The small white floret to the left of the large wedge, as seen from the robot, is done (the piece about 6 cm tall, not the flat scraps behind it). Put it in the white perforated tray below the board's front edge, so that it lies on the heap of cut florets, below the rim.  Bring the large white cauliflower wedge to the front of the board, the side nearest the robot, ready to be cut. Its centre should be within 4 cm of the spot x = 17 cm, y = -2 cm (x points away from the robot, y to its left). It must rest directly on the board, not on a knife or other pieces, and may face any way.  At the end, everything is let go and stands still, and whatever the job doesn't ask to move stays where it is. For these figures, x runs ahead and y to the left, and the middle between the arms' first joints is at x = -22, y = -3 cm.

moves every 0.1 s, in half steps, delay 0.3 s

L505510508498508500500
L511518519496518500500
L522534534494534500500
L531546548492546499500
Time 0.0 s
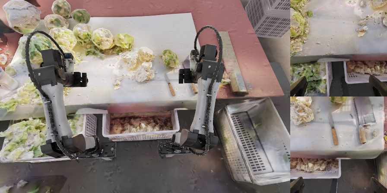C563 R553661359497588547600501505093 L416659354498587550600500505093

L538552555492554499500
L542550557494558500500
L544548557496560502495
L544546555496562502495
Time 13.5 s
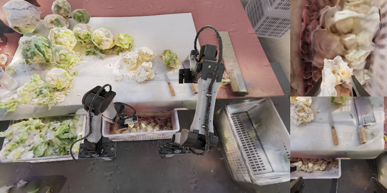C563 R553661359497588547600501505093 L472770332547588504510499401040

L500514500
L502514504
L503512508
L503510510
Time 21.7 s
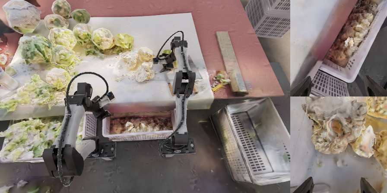C563 R522714416446584508474475593067 L446705335540589524554499416079

R500504498
R500504498
R500504500
R502504500
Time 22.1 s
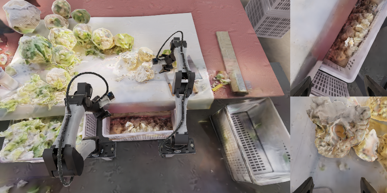C563 R521714415445583506473476593067 L446705335540589524554499416079

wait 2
R498520504496502498500
R494538506492504495500
R487564507486508493500
R483580513485512491500
R489562515489512491500
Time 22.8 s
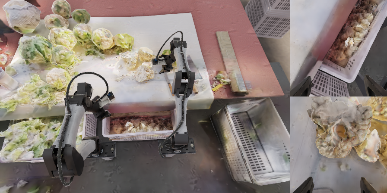C563 R521716414445583504473478594067 L446705335540589524554499416079

R479542513491512491500
R471522510493510491500
R461502507495510492500
R456492501495508492500
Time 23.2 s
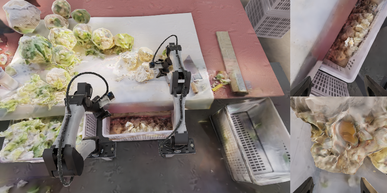C563 R517728413446584496475489596067 L446705335540589524554499416079

R455492491497498492500
R451492486502488496500
R447492484510474501500
R447492482516462505500
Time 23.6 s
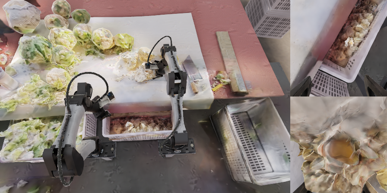C563 R511731413449586494477493597067 L446705335540589524554499416079

R444492472516454507500
R441490460514448507500
R440490446508450507500
R444490438504456504500
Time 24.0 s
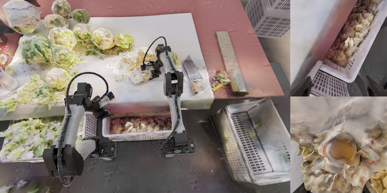C563 R503731411450586491466490594067 L446705335540589524554499416079

R456490439500464504500
R473478454500476504500
R500500500500500500500
R500500500
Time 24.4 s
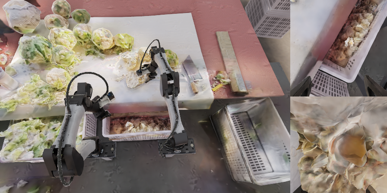C563 R495733405451586483447486583067 L446705335540589524554499416079

hold
hold
R513492513504502500500
R527486522506504502500
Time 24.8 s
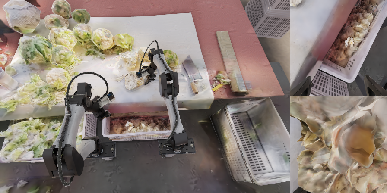C563 R494734403451585480444487582067 L446705335540589524554499416079

R540452527510510505500
R550420530512516505500
R549378521514522507500
R537334511516524507500
R518344503516518507500
R512338497516520507500
R515344491512522505500
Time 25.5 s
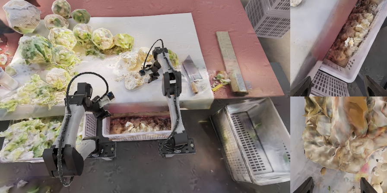C563 R500733405450585483449487585067 L446705335540589524554499416079

R515380493508520505500
R512406497508514503500
R510434497508510503500
R510448499506506502500
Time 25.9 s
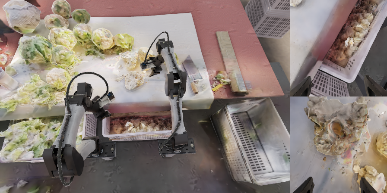C563 R503712406446584494458480589067 L446705335540589524554499416079

R510452501508506503500
R508452501508504503500
R508456503510504503500
R504464502508502501500
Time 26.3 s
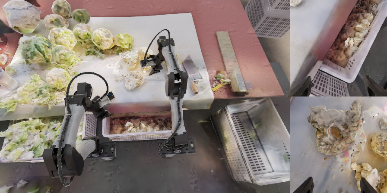C563 R503708405446584495461481590067 L446705335540589524554499416079

R500478502
R498496502
R498508500
R500512500
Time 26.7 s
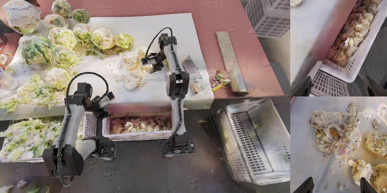C563 R504701405445584499463477590067 L446705335540589524554499416079

R500512500
R500512500
R500512500
R502510500
R502510502
R502510500
R500510500
R500510500
R500510500
R502510500
R502510500
R502510502
R500506502
R500504502
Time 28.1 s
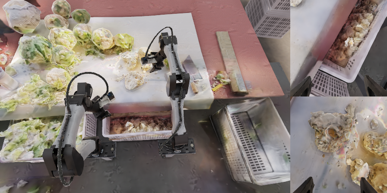C563 R504700405445584500463476590067 L446705335540589524554499416079

hold
R502496502
R502496502
R490516503502492500507
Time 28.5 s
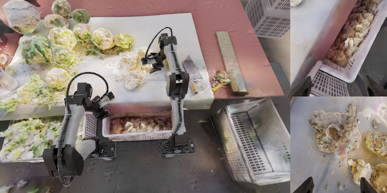C563 R504702405445584499463478590067 L446705335540589524554499416079

R477538506502486500507
R469564508502480500518
R459580507502474500514
R457578507502472500508
R464580501498476498500
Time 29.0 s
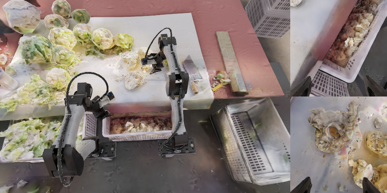C563 R504704406446584498463478590073 L446705335540589524554499416079

R472578498496480494500
R485552491496486494500
R477536484496488494500
R467526478496488496500
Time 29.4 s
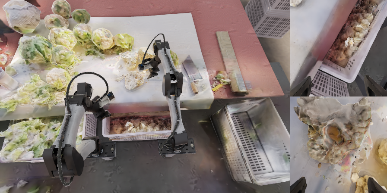C563 R498720407447584489452482586087 L446705335540589524554499416079

R458518469496486496500
R457518461496484496500
R465514457496484496500
R475500456498484498500
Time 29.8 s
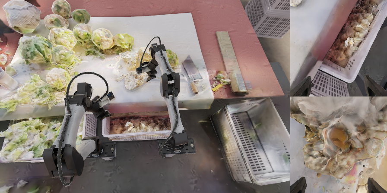C563 R496726405450585484448485584087 L446705335540589524554499416079

R482480465502486500500
R480464465504486500500
R478458468506486502500
R478458466506488502500
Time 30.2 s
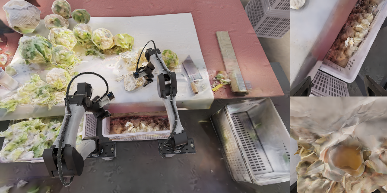C563 R491733399454586477443491581087 L446705335540589524554499416079

R480460473506488504500
R482460475506490504500
R482460477506490504500
R480460473506490504500
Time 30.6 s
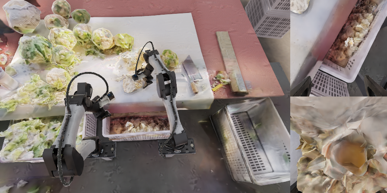C563 R490733395456586475440493580087 L446705335540589524554499416079

R478460470506490502500
R478460470504490502500
R481460479504492504500
R485462485506494504500
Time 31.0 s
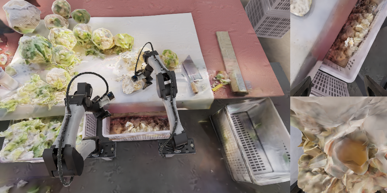C563 R489733393457586474439493579087 L446705335540589524554499416079

R489462487504494504500
R489462487504494504500
R489462487504494504500
R489462487504494504500
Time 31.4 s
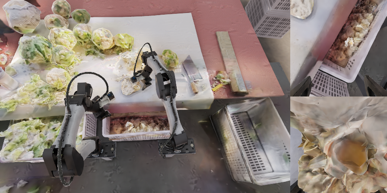C563 R488733392457587473437493578087 L446705335540589524554499416079

R491464487504496504500
R493470487
R497484492
R498498496
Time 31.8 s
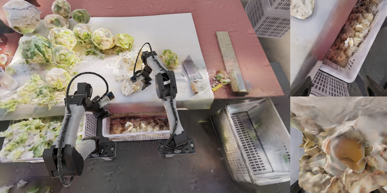C563 R487731392457587474437492577087 L446705335540589524554499416079

R500508496
R500508498
R500508498
R500506500
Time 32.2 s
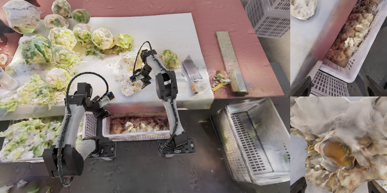C563 R486727391457587475436489576087 L446705335540589524554499416079

R500506500
R500506500
R500506500
R500506500
R502506500
R502506500
R502506500
R502506500
R502506500
R502506500
R502506500
R513500509
R523496518500502500500
R534470524502506500500
R544444531504512502500
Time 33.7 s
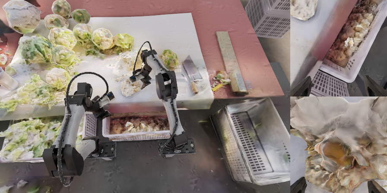C563 R486727390456586475436489576087 L446705335540589524554499416079

R540410523506518502500
R531388512508522503500
R524370498508526501500
R520342497514528501500
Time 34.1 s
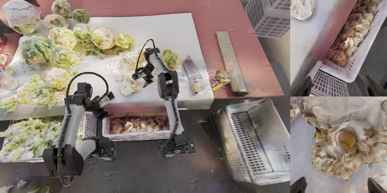C563 R491724393454585475439490579087 L446705335540589524554499416079

R512364503516522501500
R508404507514516501500
R506450506508510499500
R508474505506506498500
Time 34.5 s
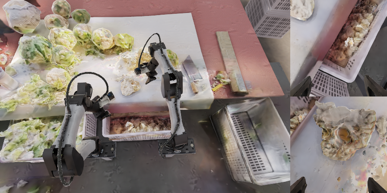C563 R495711393451585480448490585087 L446705335540589524554499416079

R505476508508504499500
R505476512510504499500
R505476510510504499500
R503476510510502499500
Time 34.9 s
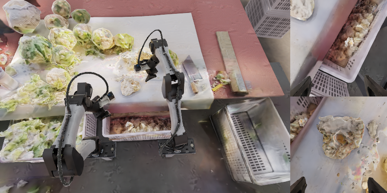C563 R495705392450585482451489586087 L446705335540589524554499416079

R503480508510502499500
R503484508508500499500
R502494506
R502502504
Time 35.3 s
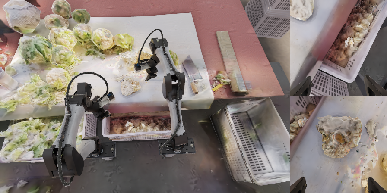C563 R495703393450585484452488587087 L446705335540589524554499416079

R502508500
R500508500
R500508500
R500508500
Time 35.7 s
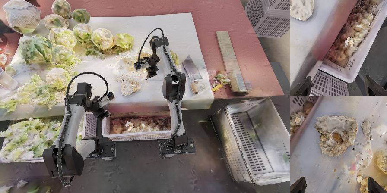C563 R495701394450585487453485587087 L446705335540589524554499416079

R500508500
R500508500
R500508500
R500508500
R500508500
R500506500
R500506500
R498506500
R498506500
R498506500
R498506500
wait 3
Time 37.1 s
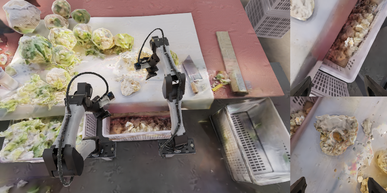C563 R495701394450586487453486587087 L446705335540589524554499416079

hold
hold
hold
hold
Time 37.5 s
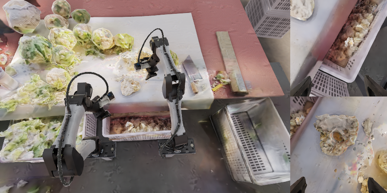C563 R495702394450586487453486587087 L446705335540589524554499416079

hold
hold
hold
hold
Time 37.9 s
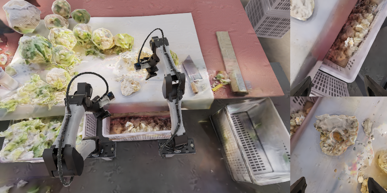C563 R495702394450586487453486587087 L446705335540589524554499416079

done
